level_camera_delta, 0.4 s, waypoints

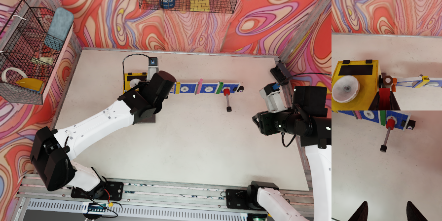R 321 601 301, -15 82 55, 96 0 27, 46. L -46 611 466, -3 48 87, 100 2 2, 12. Camera 853, 0 88 48, 100 0 0

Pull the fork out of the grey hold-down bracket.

R500500500500500500501 L522494456475539531495
